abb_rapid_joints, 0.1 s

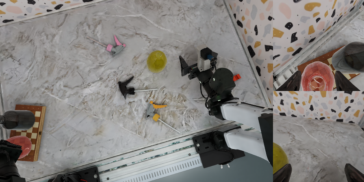R joints 1 86 11 59 -3 -5, 357 -286 96, 96 8 -27, 10 -99 6, 92. L joints 37 41 28 -26 -8 -5, 195 476 147, 54 56 -63, 72 -70 0, 56. Camera 155 0 764, 17 -4 -98, -27 -96 0
T_ROB_R: MoveAbsJ [1.4,86.3,11.4,59.0,-3.3,-5.0], vmax, fine, tool0;
T_ROB_R: g_MoveTo 92.0;
T_ROB_L: MoveAbsJ [37.2,41.2,27.7,-26.0,-7.6,-5.5], vmax, fine, tool0;
T_ROB_L: g_MoveTo 56.3;

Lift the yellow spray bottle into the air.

T_ROB_R: MoveAbsJ [2.2,79.8,11.3,51.7,-6.8,-5.5], vmax, fine, tool0;
T_ROB_L: MoveAbsJ [36.0,38.8,32.2,-32.9,-8.7,-6.4], vmax, fine, tool0;
T_ROB_L: g_MoveTo 56.5;
